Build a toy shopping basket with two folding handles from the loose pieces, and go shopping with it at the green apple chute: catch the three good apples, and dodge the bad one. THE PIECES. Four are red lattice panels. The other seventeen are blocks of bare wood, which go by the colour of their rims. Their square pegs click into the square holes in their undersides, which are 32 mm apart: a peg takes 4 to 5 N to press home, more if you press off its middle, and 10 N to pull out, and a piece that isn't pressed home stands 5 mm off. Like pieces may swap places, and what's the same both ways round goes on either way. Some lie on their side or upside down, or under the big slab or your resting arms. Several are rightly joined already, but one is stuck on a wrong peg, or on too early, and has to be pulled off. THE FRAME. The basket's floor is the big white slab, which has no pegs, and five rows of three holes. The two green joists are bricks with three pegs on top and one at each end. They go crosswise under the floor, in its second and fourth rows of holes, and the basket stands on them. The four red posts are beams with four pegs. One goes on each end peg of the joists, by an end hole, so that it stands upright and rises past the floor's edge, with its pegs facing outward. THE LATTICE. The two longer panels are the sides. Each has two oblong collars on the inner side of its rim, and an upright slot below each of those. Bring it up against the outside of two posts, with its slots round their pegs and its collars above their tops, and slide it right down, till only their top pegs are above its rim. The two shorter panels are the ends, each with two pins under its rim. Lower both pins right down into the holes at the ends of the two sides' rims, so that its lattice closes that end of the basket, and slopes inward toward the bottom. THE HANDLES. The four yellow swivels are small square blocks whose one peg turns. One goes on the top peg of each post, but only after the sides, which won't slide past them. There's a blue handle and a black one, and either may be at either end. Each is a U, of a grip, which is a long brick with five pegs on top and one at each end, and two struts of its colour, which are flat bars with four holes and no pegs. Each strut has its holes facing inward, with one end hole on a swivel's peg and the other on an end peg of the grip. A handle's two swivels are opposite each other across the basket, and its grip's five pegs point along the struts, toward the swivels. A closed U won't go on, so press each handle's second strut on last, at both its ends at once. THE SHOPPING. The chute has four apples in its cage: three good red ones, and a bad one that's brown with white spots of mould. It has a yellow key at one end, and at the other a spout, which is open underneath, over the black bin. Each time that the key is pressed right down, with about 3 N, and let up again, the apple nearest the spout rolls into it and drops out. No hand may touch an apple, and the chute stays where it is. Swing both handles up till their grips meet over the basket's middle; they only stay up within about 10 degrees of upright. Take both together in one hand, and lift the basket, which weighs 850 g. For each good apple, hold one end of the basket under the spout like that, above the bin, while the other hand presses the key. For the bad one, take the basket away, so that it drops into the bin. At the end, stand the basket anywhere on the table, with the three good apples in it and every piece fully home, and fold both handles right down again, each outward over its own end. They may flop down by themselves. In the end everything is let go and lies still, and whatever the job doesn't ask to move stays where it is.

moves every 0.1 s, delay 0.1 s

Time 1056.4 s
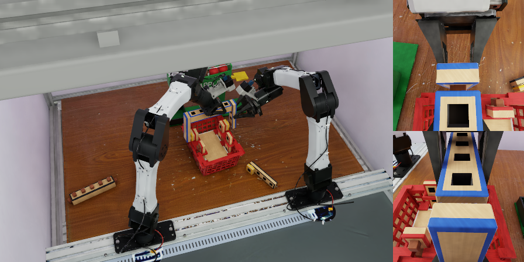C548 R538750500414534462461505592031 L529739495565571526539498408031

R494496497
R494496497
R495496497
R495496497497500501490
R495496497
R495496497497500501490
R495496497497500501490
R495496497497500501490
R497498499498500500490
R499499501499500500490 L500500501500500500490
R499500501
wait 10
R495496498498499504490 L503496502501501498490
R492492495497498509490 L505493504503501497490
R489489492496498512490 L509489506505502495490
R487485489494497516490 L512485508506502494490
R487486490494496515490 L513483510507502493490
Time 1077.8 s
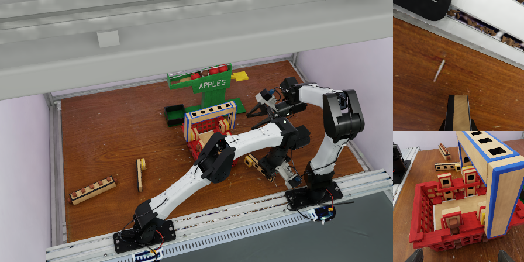C548 R554747489408534481485512598070 L570778450493600506424499435015

R489442480475504501500 L490445518527507498490
R488441476472505501500 L488445519529507499490
R485445473471504501500 L482445522531506501490
R482448471472504502500 L478442525532504502490
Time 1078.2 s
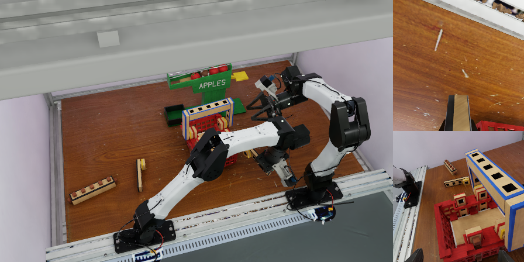C548 R551731484407531480490530595070 L567769451495597525420511441015

R480455474476503503500 L473440526533503502490
R479460479481502504500 L470439526533502502490
R480470486485501504500 L472442521532502502490
R482479491487501504500 L474444518531501501490
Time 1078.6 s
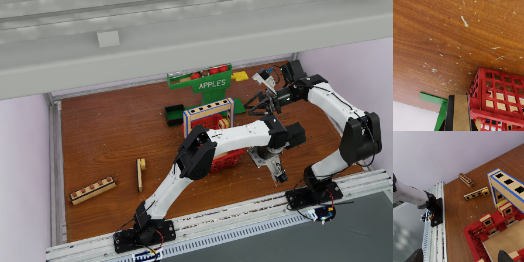C548 R546718474406525477492549587070 L558756456491587549417521448015

R487486497492501504500 L485457513524501500490
R491490501497501503500 L487460509522501499490
R494491503500500503500 L487462508520501499490
R495493503502499503500 L484464506519501500490
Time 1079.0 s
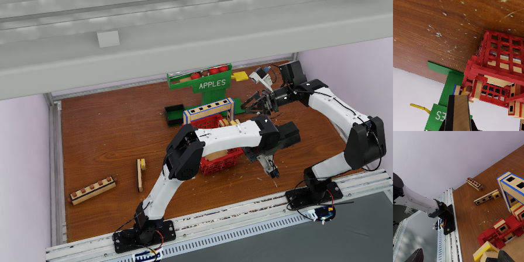C548 R543715472405521476492559581070 L551747458490575565416529455015

R496494502503499503500 L490467506516501498490
R496495501503499503500 L492469505515500497490
R496495501504499502500 L493472504513500498490
R496495501504499502500 L492474503513500498490
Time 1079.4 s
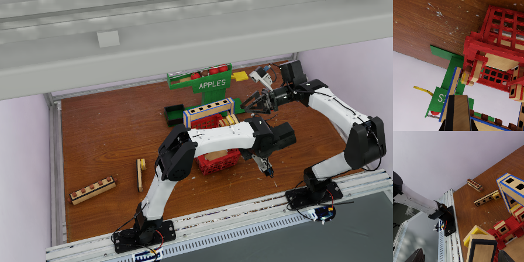C548 R543715473405520476493560580070 L548742459490567573415532458015

R496495501504498502500 L493474502512500498490
R496495501504498502500 L494476502510500498490
R496495501504499502500 L495476502510500497490
R496495501504499503500 L494477502510500498490
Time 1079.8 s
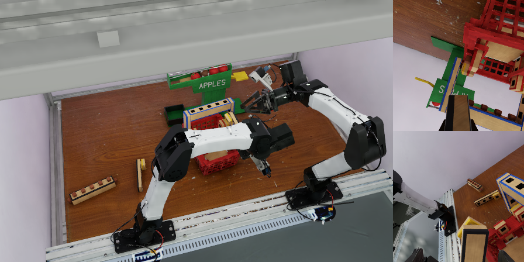C548 R543715473405520476493560580070 L546740460489563577415533460015

R496495501504498503500 L493476501510500498490
R496495501504498502500 L494476501510500497490
R496495500504498502500 L496479501509500497490
R496495500504498502500 L497482501508500497490
